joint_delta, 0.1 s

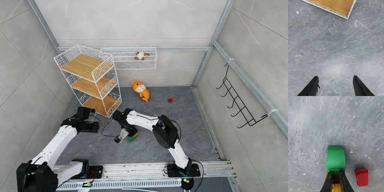R joints 56 122 99 -69 0 -77, 221 34 67, -2 -3 -100, 72 69 -3, 11. L joints -6 65 47 -51 -1 0, 246 281 125, 37 -4 -93, -9 -100 0, 56. Camera -135 -50 904, 65 -1 -76, -2 -100 0

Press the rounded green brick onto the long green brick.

R500485415544509503499 L500500500500500500501
